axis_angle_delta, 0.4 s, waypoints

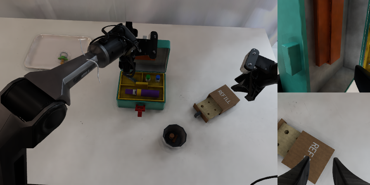R 391 -313 110, 25 43 -87, 88 -48 1, 32. L 490 62 143, 56 0 -83, -83 2 -56, 79. Camera 6 10 693, 50 2 -87, 5 -100 1

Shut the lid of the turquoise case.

right position: 0.0 -0.1 -0.1; rotation: -0.73 0.25 0.64 0.1; gripper: 3.2
left position: -6.8 -0.2 0.8; rotation: -0.07 1.00 -0.04 4.2; gripper: 8.0
